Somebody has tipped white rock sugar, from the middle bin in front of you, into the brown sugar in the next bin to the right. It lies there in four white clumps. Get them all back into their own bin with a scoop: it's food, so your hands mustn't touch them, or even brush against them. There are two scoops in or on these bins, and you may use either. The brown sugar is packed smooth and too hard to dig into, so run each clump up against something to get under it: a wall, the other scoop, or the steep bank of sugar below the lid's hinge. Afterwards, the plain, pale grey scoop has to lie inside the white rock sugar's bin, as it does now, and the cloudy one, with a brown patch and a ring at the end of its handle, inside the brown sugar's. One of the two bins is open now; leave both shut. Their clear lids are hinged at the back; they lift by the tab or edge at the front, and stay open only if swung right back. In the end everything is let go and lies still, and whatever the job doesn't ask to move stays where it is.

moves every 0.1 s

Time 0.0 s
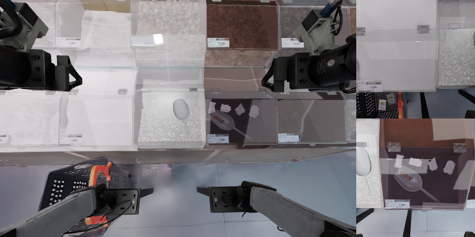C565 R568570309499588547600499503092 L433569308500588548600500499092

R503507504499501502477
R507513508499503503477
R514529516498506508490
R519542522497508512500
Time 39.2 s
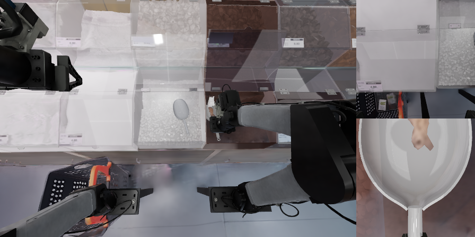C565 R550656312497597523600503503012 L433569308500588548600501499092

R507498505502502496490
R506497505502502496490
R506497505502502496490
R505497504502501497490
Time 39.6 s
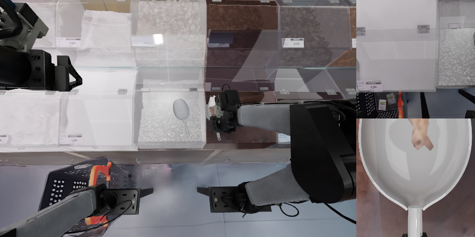C565 R551656313499597524600500502012 L433569308500588548600501499092

R503498503
R502498502
R501498502
R500498502
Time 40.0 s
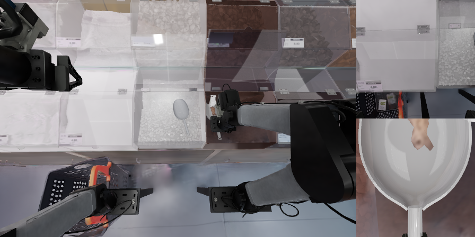C565 R551655313501597524600499502012 L433569308500588548600501499092

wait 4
R499500505507500502490
R498501509515500504490
R499501507519500504490
R499495507521500503490
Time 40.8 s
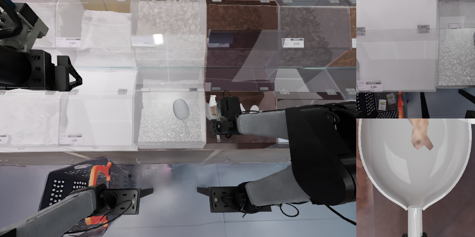C565 R551659313499594535600500502012 L433569308500588548600501499092

R499487501520500502490
R500483493518500501490
R501478477512498500490
R503481458505497499490
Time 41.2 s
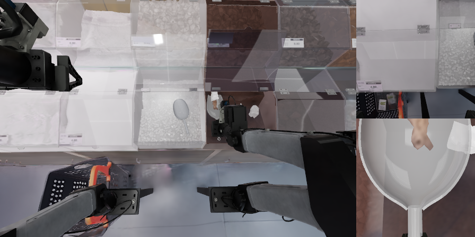C565 R551652314497584554600501503012 L433569308500588548600501499092

R506477451502494499490
R507472454501491500490
R489467464502487500490
R470466473502483501490
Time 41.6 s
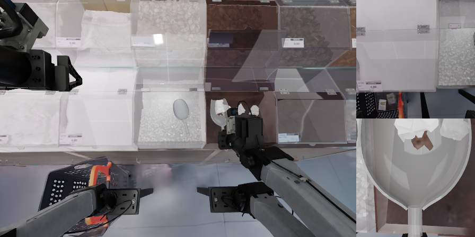C565 R551639298494583556599500511012 L433569308500588548600501499092

R445476484501482501490
R431479499503483502490
R425496502500488502490
R428513500497492501490
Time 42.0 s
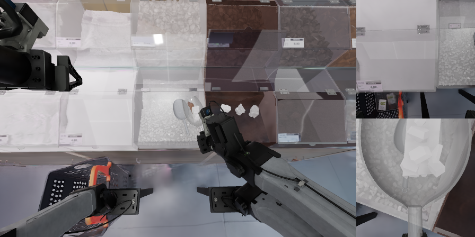C565 R525634297477581554593502537012 L433569308500588548600501499092

R434531494491497497490
R439538492488499495490
R453542493483502491490
R466544492479502488490
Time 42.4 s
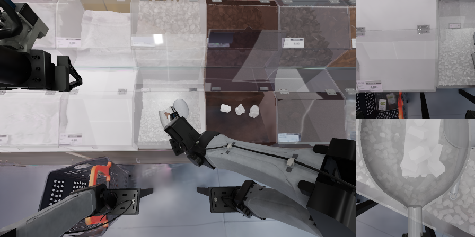C565 R506645295479589541590501544012 L433569308500588548600501499092

R482532495472503485490
R490519495467502485490
R488497504469502489490
R487485512472502492490
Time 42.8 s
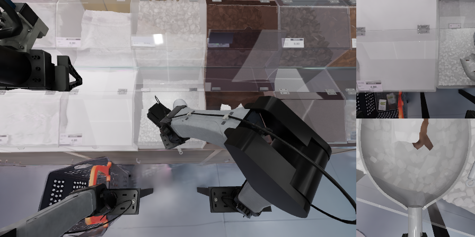C565 R501649294502600505591496541012 L433569308500588548600501499092

R486480516476501495490
R485481518478500496490
R488488513484499499490
R489495509490499501490
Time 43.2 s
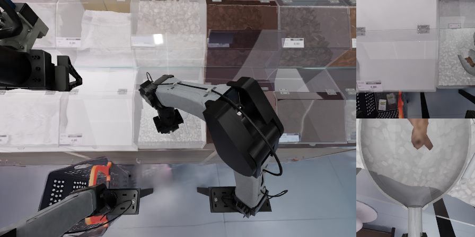C565 R496641302507599487592499540012 L433569308500588548600501499092

R496500501493499501490
R500504497494499500490
R504507495494499499490
R506509494494500498490
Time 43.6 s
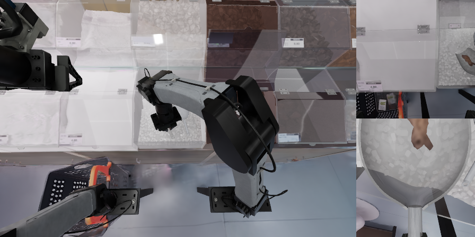C565 R494640303505599486592501540012 L433569308500588548600501499092

R505508495495500499490
R505508495495500499490
R505507496496500499490
R504505496497500499490
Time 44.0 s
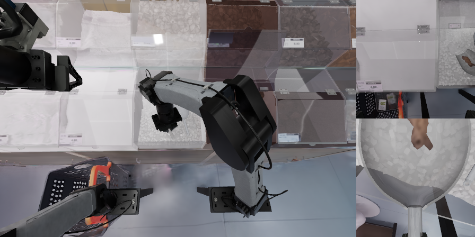C565 R495641302506598483592501540012 L433569308500588548600501499092

R503503497
R502502497
R502502498
R502501498
R502501498
R502501498
R502502499
R502502498
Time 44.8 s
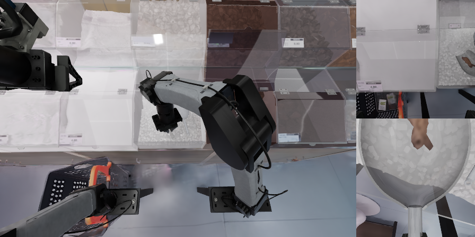C565 R495641302506598482592502540012 L433569308500588548600501499092

R501501499
hold
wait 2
R502495496
R503489491
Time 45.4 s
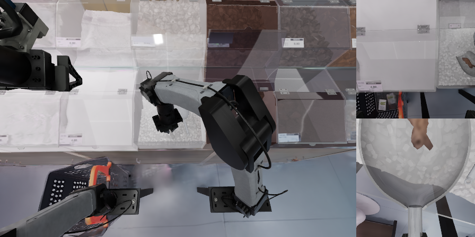C565 R496642301507598481592501540012 L433569308500588548600501499092

R506480489504501501490
R506469491509502504490
R511459490518505509490
R515455488525507512490
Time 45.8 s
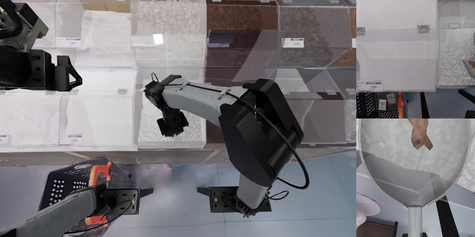C565 R501637295503599487593502538012 L433569308500588548600501499092

R535455485524509509490
R551458486521511506490
R563466495516511504490
R569472503514511503490
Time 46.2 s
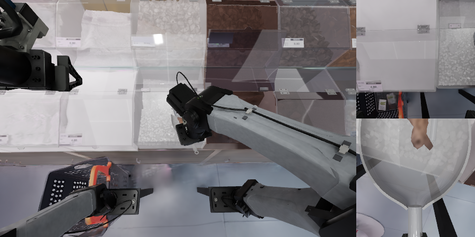C565 R518625289495600505596503527012 L433569308500588548600501499092

R570481509511510503490
R569487510508508503490
R562499513505510509490
R554510514503511516490
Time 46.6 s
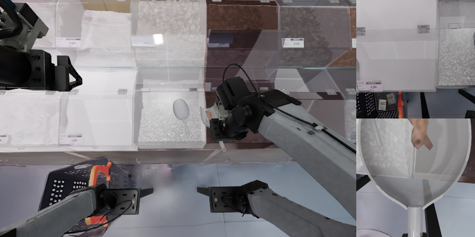C565 R543624292493599512600506506012 L433569308500588548600501499092

R548522514503509522490
R544528513503506524490
R535534509503501522490
R528538507503498519490
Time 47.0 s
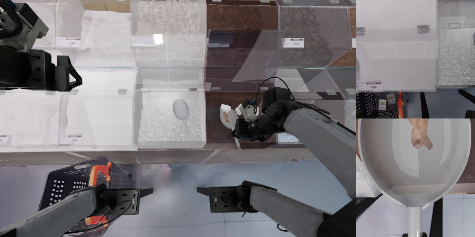C565 R562636296475596515596527488012 L433569308500588548600501499092

R517535505504497516490
R511531504503497513490
R503521501503497510490
R500514501502498508490
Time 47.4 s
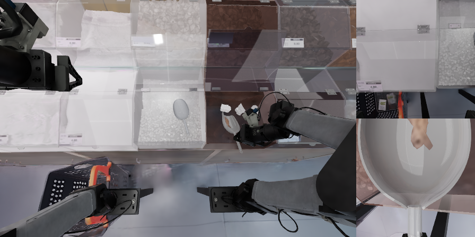C565 R567648295464592513591538486012 L433569308500588548600501499092

R498505502503498505490
R498500504504498503490
R498497505504498502490
R498497505504499502490
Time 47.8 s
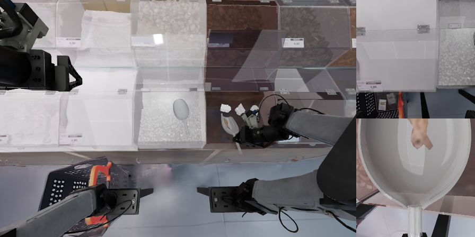C565 R567649295461591513591540487012 L433569308500588548600501499092

R498497505504499502490
R499497505503499501490
R499498504
R499498503
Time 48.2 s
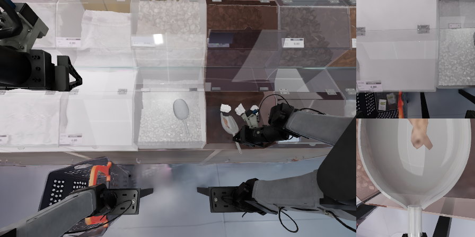C565 R567649295460591514590542488012 L433569308500588548600501499092

R500498503
R500499502
R500499502
R500499502
hold
hold
hold
hold
hold
R501499501
R501499501
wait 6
R502505503
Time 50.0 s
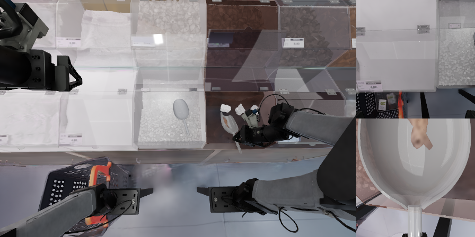C565 R567649296460590515590542489012 L433569308500588548600501499092

R503511505502500498490
R502515506
R498520501497500500490
R495520500494500502490
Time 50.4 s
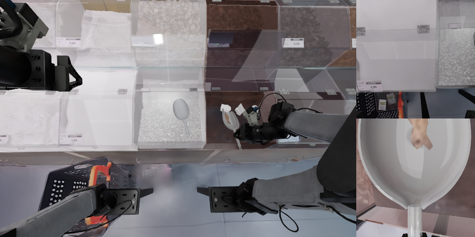C565 R569651300463590520591540491012 L433569308500588548600501499092

R495517502494500502490
R496513507496500500490
R499508515
R499506516499500497490
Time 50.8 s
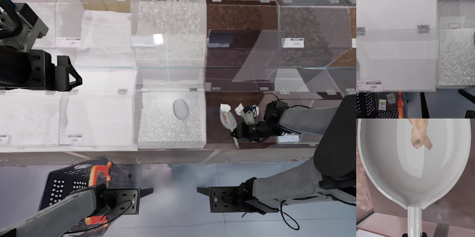C565 R568654303462591519591540491012 L433569308500588548600501499092

R500507515499499496490
R501508512500498490490
R502508511500497484490
R503507508500496479490
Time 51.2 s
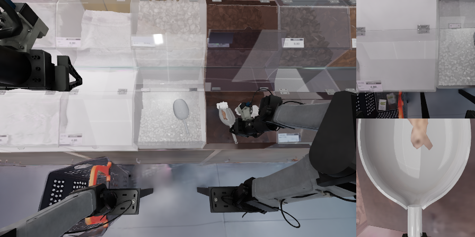C565 R568655308471594519595530496012 L433569308500588548600501499092

R505504507502496476490
R507501510504496475490
R508498509504497475490
R509501503501499479490
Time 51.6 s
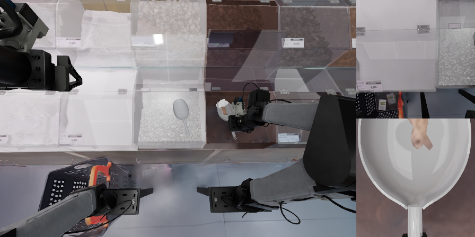C565 R568655313492597524600508504012 L433569308500588548600501499092

R509502500500501483490
R509501500501501488490
R507500500501502492490
R507500500501502494490
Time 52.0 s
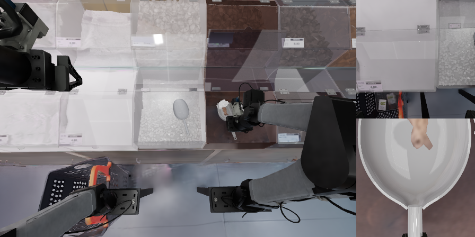C565 R568656313500597523600499505012 L433569308500588548600501499092

R505499500501502495490
R504499500501502496490
R504499500501502496490
R503499500
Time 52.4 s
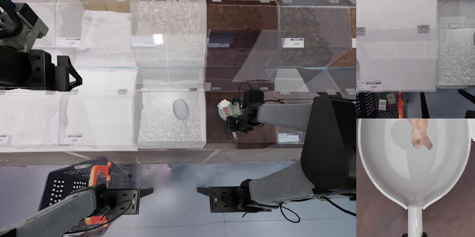C565 R569656313503597524600496504012 L433569308500588548600501499092

R502500500
hold
hold
hold
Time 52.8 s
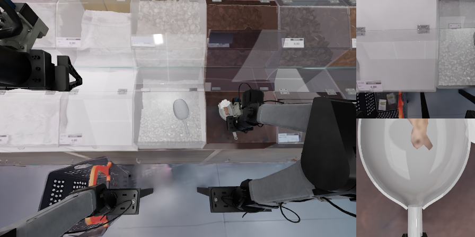C565 R570655313504597524600495503012 L433569308500588548600501499092

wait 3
R499501504507500504490
R497501509514499507490
R496499508518499510490
R495494508521498513490
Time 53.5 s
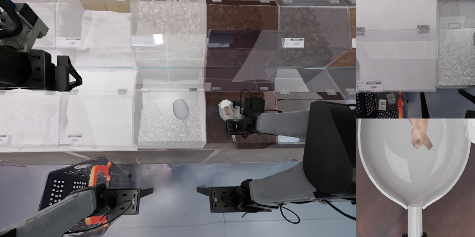C565 R570658313502593536600497501012 L433569308500588548600501499092

R494487502520496514490
R492484493518495515490
R488484481514493513490
R484488470511491511490
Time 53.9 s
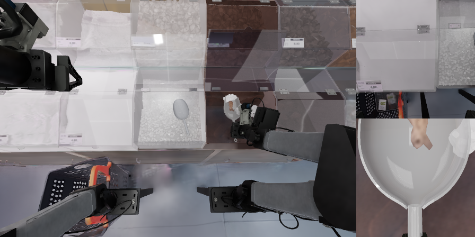C565 R571653313495583555600506499012 L433569308500588548600501499092

R483491473508490508490
R485492479507491505490
R488496488504492503490
R491500493502494503490
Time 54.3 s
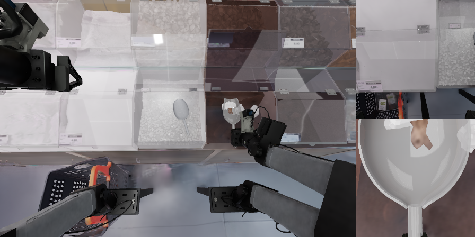C565 R567649306489578562599510504012 L433569308500588548600501499092

R493502496500495503490
R494503496499495502490
R495503495499496502490
R495503496499496502490
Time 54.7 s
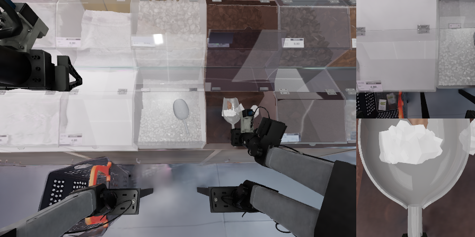C565 R567649306488577563599511506012 L433569308500588548600501499092

R495503496499496502490
R496503496499497502490
R498503497
R499503497
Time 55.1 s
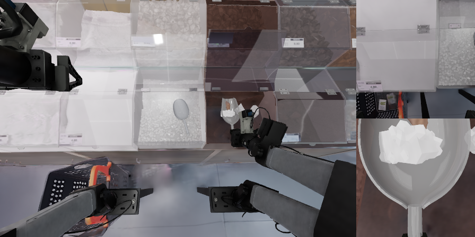C565 R566649305485576563599512509012 L433569308500588548600501499092

R499503498
R500503498
R500502499
hold
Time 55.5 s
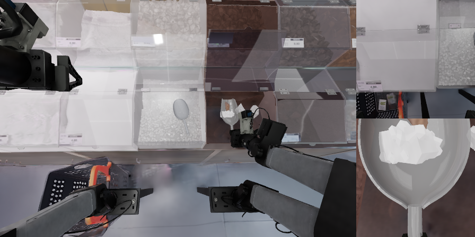C565 R566650305484577562599513509012 L433569308500588548600501499092

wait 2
R496497494497501499490
R492493487494501498490
R483477486496500494490
R475463490501499490490
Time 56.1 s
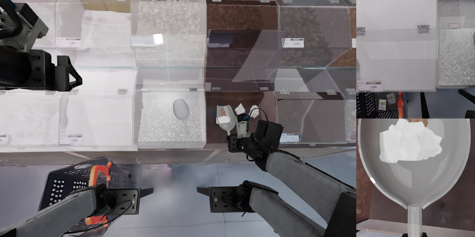C565 R560649297483584552598513511012 L433569308500588548600501499092

R467456497506499488490
R464454504509501488490
R455458509509502492490
R448461512510503495490
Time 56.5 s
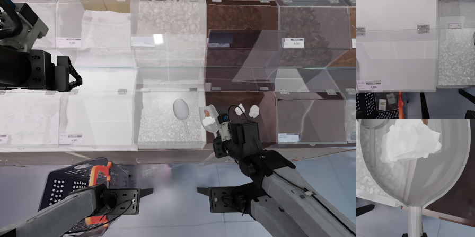C565 R542639292483585550596503527012 L433569308500588548600501499092

R439478511507502498490
R433493510504500500490
R433511507499501499490
R434520505496502498490
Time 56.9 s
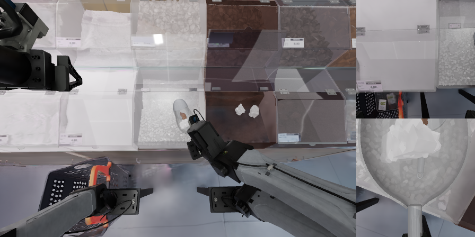C565 R519643291482588544593500538012 L433569308500588548600501499092

R444525506491504496490
R454528505486505493490
R469517508478505491490
R477506508473503490490
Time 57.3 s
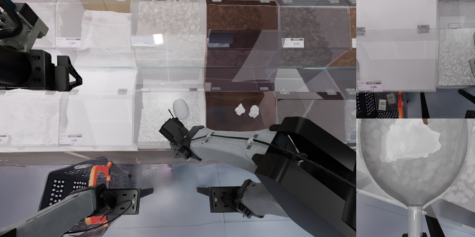C565 R509654289497598520593495537012 L433569308500588548600501499092

R476486517474503494490
R477475522475502495490
R477470527479501498490
R475470532484500500490
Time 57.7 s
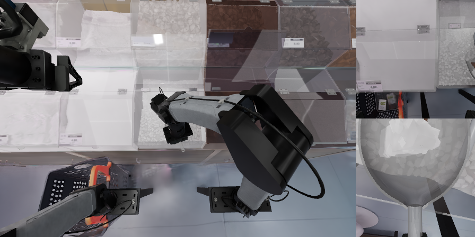C565 R505647294508599488594496533012 L433569308500588548600501499092

R478477526491499502490
R482484520496498503490
R488490511499498503490
R492494509
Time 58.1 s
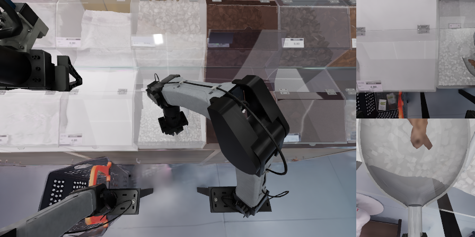C565 R501642299506598480594501534012 L433569308500588548600501499092

R496497507
R497498506
R497498507
R497498507
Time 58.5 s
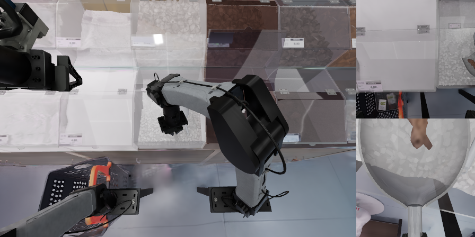C565 R500642299506598480594501534012 L433569308500588548600501499092

R498498506
R500499504
R501499502
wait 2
R502495496
